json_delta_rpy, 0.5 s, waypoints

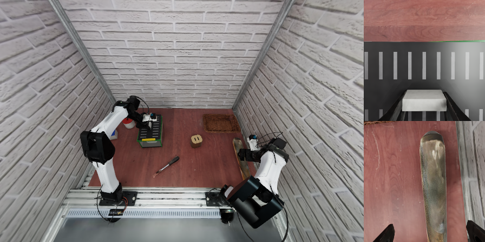R 218 -468 142, 42 -2 -91, -6 -100 0, 95. L 431 177 153, 13 -45 -88, -99 -7 -11, 50. Camera -52 -55 810, 62 -1 -78, 0 -100 1

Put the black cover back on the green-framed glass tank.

{"right": {"position": {"x": 0.0, "y": -0.1, "z": 0.2}}, "left": {"position": {"x": -1.6, "y": -0.4, "z": -19.2}, "rotation": {"roll": -1.3, "pitch": 9.8, "yaw": 0.0}, "grip": 0.10}}
